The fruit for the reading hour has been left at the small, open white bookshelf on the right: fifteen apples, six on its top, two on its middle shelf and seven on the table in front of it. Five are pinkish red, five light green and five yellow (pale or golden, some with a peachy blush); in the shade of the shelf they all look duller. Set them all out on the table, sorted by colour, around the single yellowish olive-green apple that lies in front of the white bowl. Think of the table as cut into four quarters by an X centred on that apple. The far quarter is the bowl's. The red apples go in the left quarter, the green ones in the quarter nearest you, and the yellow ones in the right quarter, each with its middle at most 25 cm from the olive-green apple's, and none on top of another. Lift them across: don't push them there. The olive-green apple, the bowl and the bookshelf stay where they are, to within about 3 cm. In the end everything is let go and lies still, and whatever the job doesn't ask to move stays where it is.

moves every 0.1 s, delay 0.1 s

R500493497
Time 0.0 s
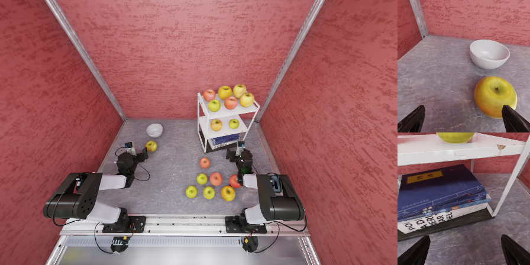C550 R565678364499533594600499501092 L405678361486531594599495516091

R500487493
R498471487
R496460482501499500500
R490454480502497500500
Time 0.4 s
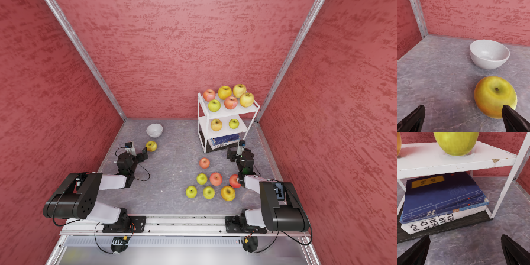C550 R565671362499531595600499501092 L405678361486531594599495516091

R483453481502495500500
R470459492504492501500
R462462501507490501500
R456466508509488501500
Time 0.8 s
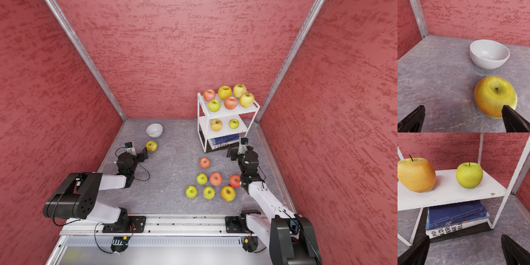C550 R558655357493523597600499507092 L405678361486531594599495516091

R457463511512488502500
R462461516514491503500
R468461518515493503500
R478467515513495503500
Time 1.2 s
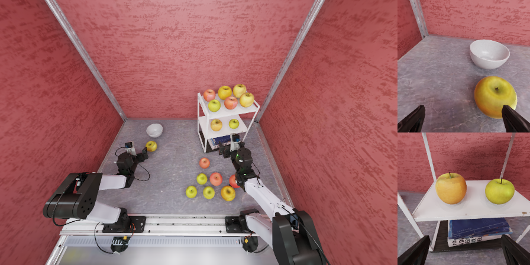C550 R545649360480516597598499521092 L405678361486531594599495516091

R486473517511498503500
R489477518509499503500
R488479519508498503500
R490481516507499502500
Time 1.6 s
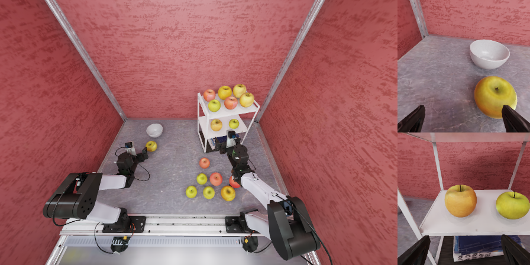C550 R540646365476510597597499524092 L405678361486531594599495516091

R492481512507499502500
R493483510506499502500
R494485510505499502500
R494486511504499502500
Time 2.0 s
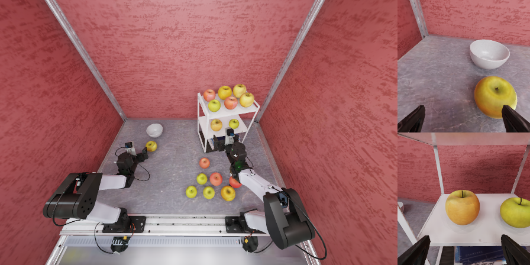C550 R538645368475508597597499525092 L405678361486531594599495516091

R494487511504499502500
R494488511504500502500
R494488508504500502500
R495487506504499502500
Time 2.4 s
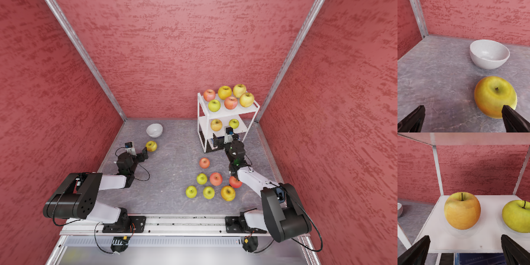C550 R538646371475508597597499525092 L405678361486531594599495516091

R496486504504500502500
R497486503504500502500
R497487503504500502500
R497488503504500502500
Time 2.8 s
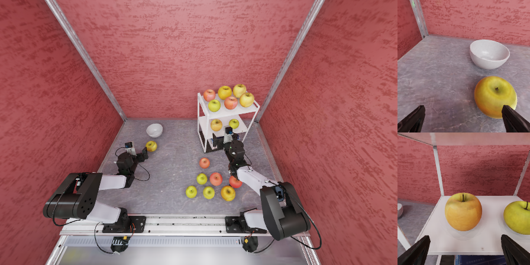C550 R537645371475507597597499525092 L405678361486531594599495516091

R497488503503500502500
R497489503503500502500
R497489503503500501500
R497489503503500501500
R497489503503500501500
R497489503503500501500
R497489503503500501500
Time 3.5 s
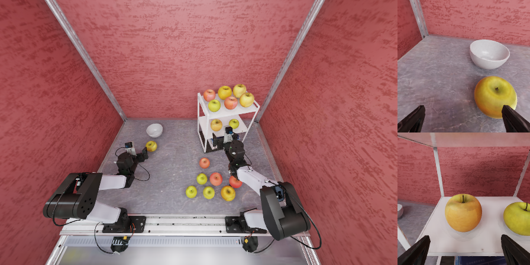C550 R537645372475506597597499525092 L405678361486531594599495516091

R498491503
R499494502
R500498501
hold
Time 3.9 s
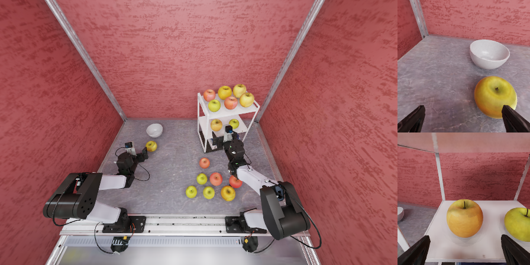C550 R536643372475504597597499526092 L405678361486531594599495516091

hold
R498501509
R495502518500500501500
R492505530
R491507536
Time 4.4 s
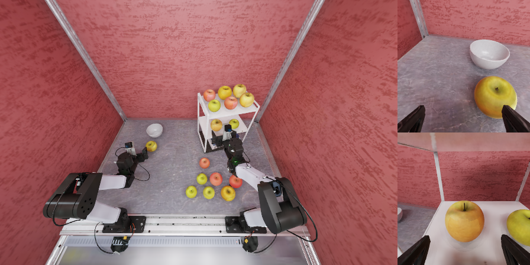C550 R535643376475505597597499525092 L405678361486531594599495516091

R491506535
R492506532
R494502523
R495501518
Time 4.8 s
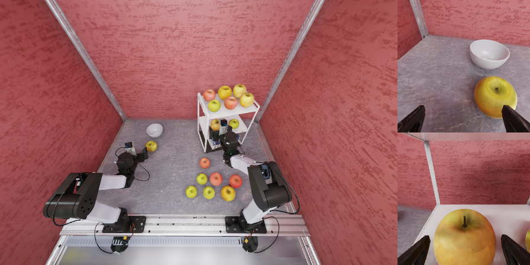C550 R532647388475505597597499525092 L405678361486531594599495516091

R497500509501500502460
R499500504500500502460
R500500501500500502460
R500500500500500501460
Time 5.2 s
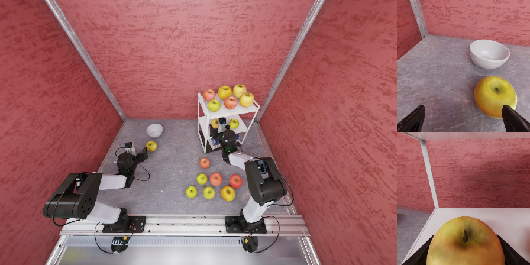C550 R531647391475504597597499526072 L405678361486531594599495516091

R500500500500500501460
R500500500500500501460
R502493493
R503487485
R506484473
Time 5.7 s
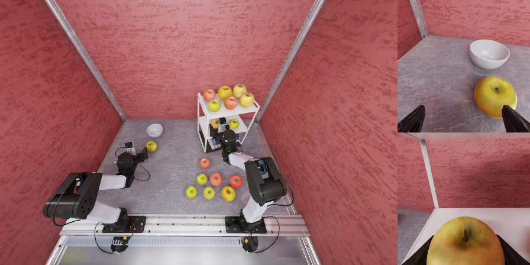C550 R532647391475504597597499526072 L405678361486531594599495516091

R509480463
R510478458
R510480460
R508487471
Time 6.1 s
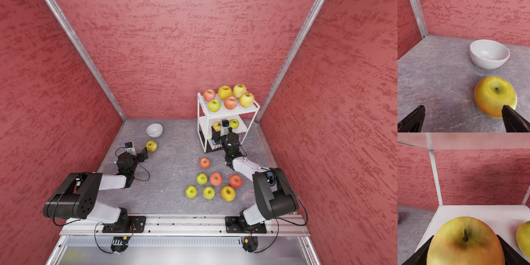C550 R534642381474505597597499526072 L405678361486531594599495516091

R506492475
R506496478
R506496477
R506493479
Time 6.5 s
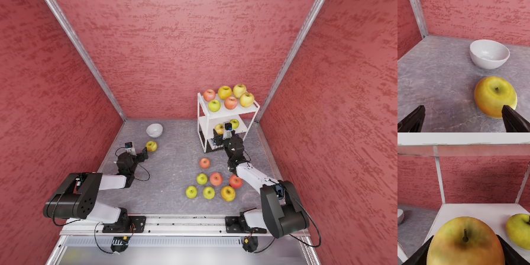C550 R536640374474505597597499526072 L405678361486531594599495516091

R504492484
R504495486
R504497487
R504497486
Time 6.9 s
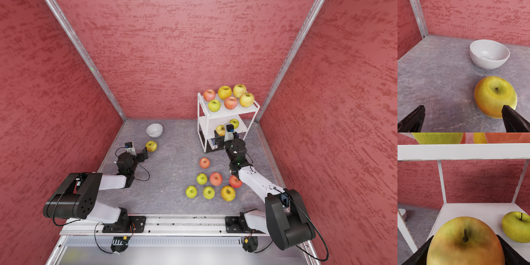C550 R537638370474504597597499526072 L405678361486531594599495516091

R504495486
R504494486
R503495488
R502497491
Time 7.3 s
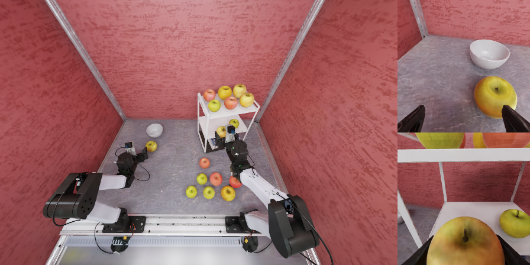C550 R537638367474505597597499526072 L405678361486531594599495516091

R502499494
R502499494
R502499494
R502498495
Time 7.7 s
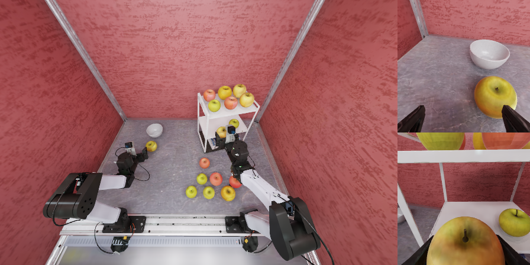C550 R537638367475505597597499526072 L405678361486531594599495516091

R502497495
R502497495
R501497495
R502497495
R502497495
R502497495
R502497495
R501497495
R501496496
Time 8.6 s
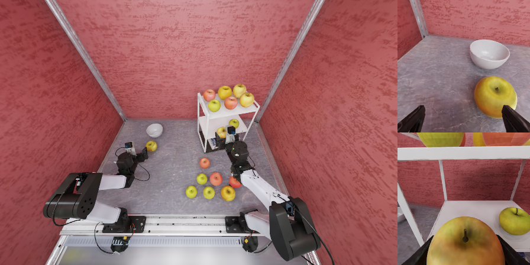C550 R538638366475505597597499526072 L405678361486531594599495516091

R501495497
R501496498
R501496498
R501496498
R501496498
R501496498
R501496498
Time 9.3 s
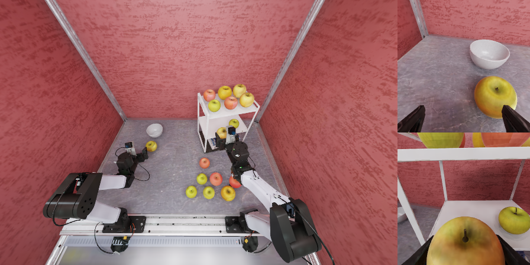C550 R538638366475505597597500526072 L405678361486531594599495516091

R500498499
hold
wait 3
R502499492
R503498484
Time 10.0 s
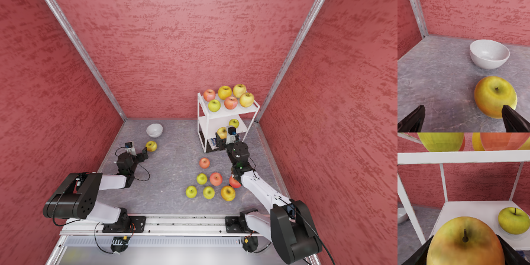C550 R538637365474504597597500526072 L405678361486531594599495516091

R501498472499500500490
R498498465498500499490
R488505465495499499490
R481513469493500498490
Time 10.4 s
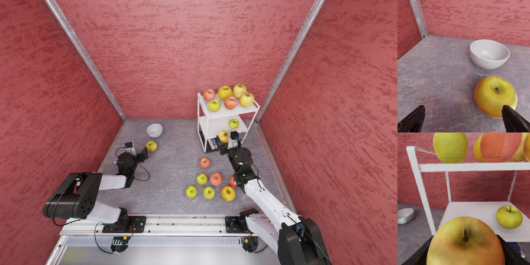C550 R537634356473501596596500527072 L405678361486531594599495516091

R473521480491501498490
R470524487490502497490
R470523496492504497490
R470520501493505497490
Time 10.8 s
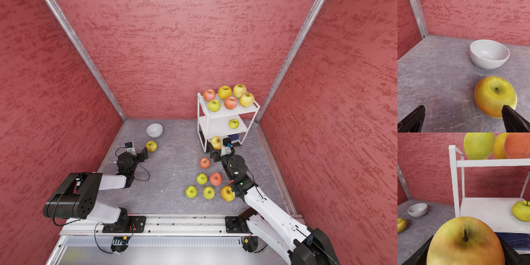C550 R526636347468505595595501532072 L405678361486531594599495516091

R469516507495506498490
R468504510498505500490
R467494513502505502490
R466490514503505503490
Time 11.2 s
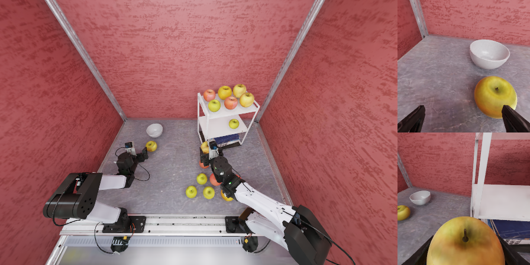C550 R514646347469515594595498532072 L405678361486531594599495516091

R465492516503504503490
R464495517502504503490
R465496520502503503490
R465498522501503502490
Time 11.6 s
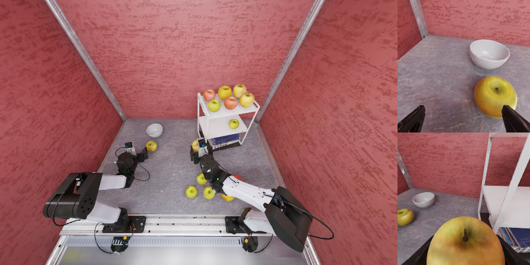C550 R502647350470515594595498531072 L405678361486531594599495516091

R467499525501503502490
R468501527
R470503529500502502490
R471505531
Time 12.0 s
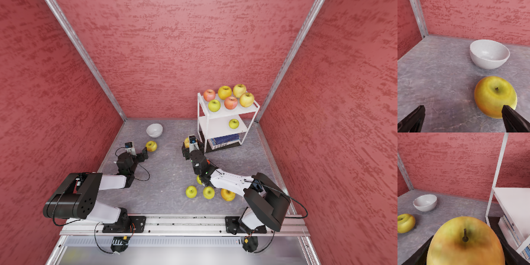C550 R491649358471515595596498529072 L405678361486531594599495516091

R474506534500500501490
R476507537
R479509539
R482509542
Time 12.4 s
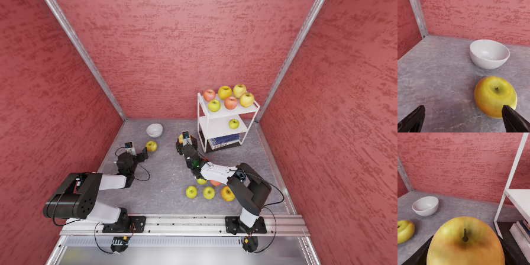C550 R482653367472516595596499529072 L405678361486531594599495516091

R484510542500499500490
R485510542
R486513542499498499490
R486516542499498498490
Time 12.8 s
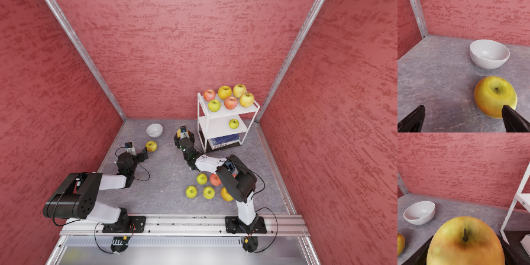C550 R478656380472515595596501528072 L405678361486531594599495516091

R487521540498498497490
R487526538497498497490
R488531535497498496490
R488534534497498496490
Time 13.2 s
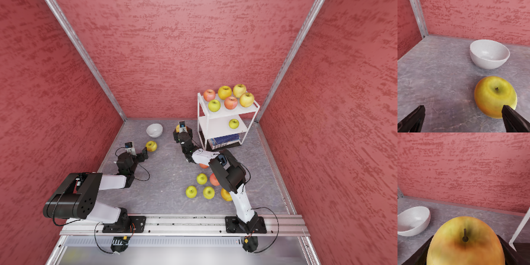C550 R475660392472515595596502528072 L405678361486531594599495516091

R490539529498498496490
R491542526498498496490
R494545520498498497490
R494544518
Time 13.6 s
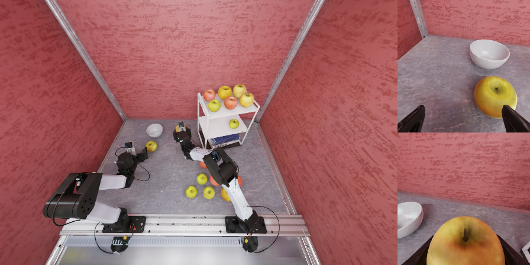C550 R472672400472518594596501528072 L405678361486531594599495516091

R496542514
R496541512
R497538510
R498535510503499500490
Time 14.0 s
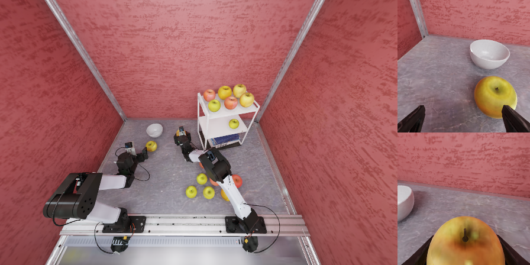C550 R471687402471521594596500529072 L405678361486531594599495516091

R498527510503499500490
R499526508
R502526506499500497521
R503525503498500496521
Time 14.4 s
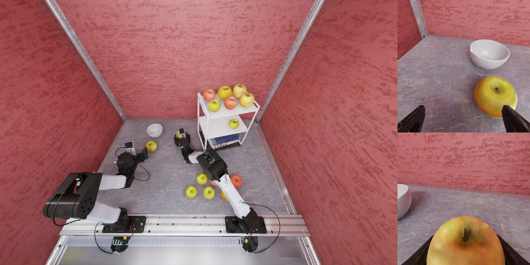C550 R470691404471515594596503529072 L405678361486531594599495516091

R503526502497500495519
R503524502497499495500
R503523502496499495500
R503523502496499494500
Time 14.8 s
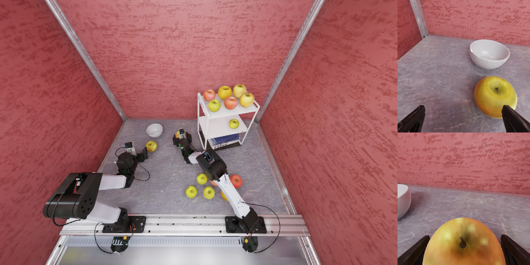C550 R469691405471514595596503529091 L405678361486531594599495516091

R504516498496500494500
R505509494496500494500
R506492484496500494500
R507472475497499495500
R507449472499500497500
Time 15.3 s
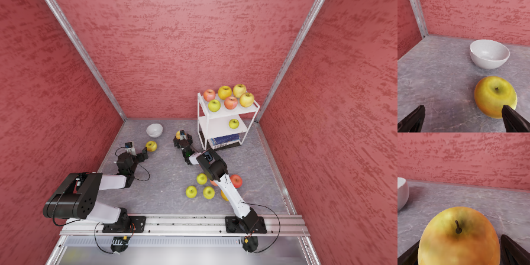C550 R472693402471518594596501529091 L405678361486531594599495516091

R503438471
R501453475
R503477480497500495500
R505504488494501493500
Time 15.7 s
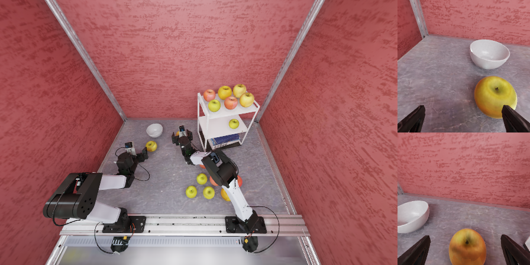C550 R472670394469511595595504530091 L405678361486531594599495516091

R505519494493501492500
R504521497493501492500
R503517497495501494500
R502515497495501494500
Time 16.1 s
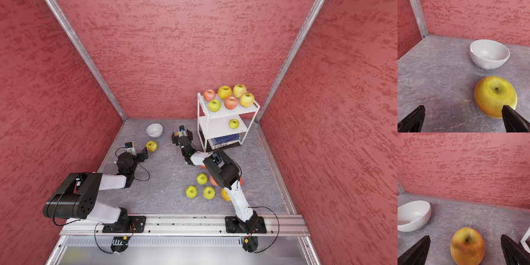C550 R472669392470513594595503530091 L405678361486531594599495516091

R502514498496501495500
R502513498496500495500
R501513498496500495500
R501513497496500495500
R501513498496500495500
R501513498496500495500
R501513498496500495500
R501513497496500495500
R501513497496500495500
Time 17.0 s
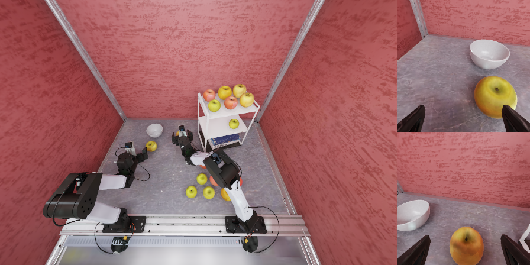C550 R473670392470514595596502530091 L405678361486531594599495516091

R501512498496500495500
R501510498497500496500
R501509498497500496500
R501508498498500496500
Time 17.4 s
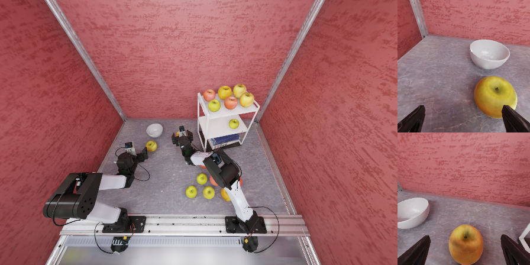C550 R473671392471515594596502530091 L405678361486531594599495516091

R501508498498500496500
R501508498498500497500
R501508498497500497500
R501508498498500497500
R500508498498500496500
R501508498498500496500
R501508498498500497500
R503505491497500496495 L501493496
R505503483497501496495 L502485492
R508497474497501496500 L509474485499502500500
R510489469498501497500 L515468479497504500500
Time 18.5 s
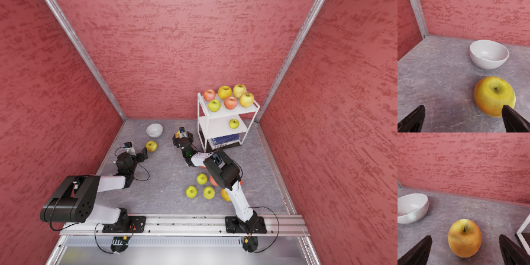C550 R474672389471518594596500529087 L405675360486530594599495516091

R509489476 L515480481495504500500
R512489476498502498500 L519491480491505500500
R515491473497503498500 L522497481488505500500
R519492467496503497500 L530494479487508500500
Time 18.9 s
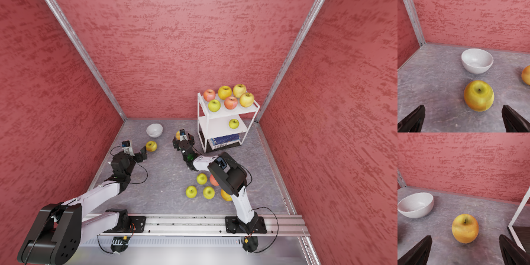C550 R477667380471518594596499530087 L411666355492531595599495510091

R519488465496502497500 L532489480489508500500
R521486467496503497500 L533495480488508501500
R523488469495503497500 L534502480486508501500
R525490471495503496500 L534505480486509502500
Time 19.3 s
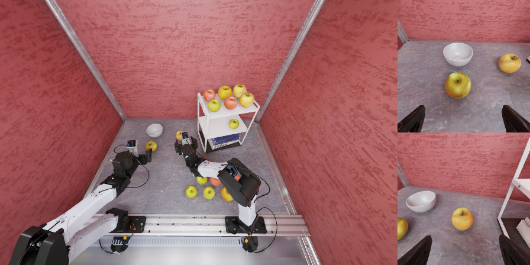C550 R482660369472519594596500529087 L423661349504538592600496498091

R526492471494503495500 L533503481487508502500
R527493473494503495500 L534502482488508502500
R528493473494503495500 L534501483489508502500
R530492475493503494500 L533501485490508503500
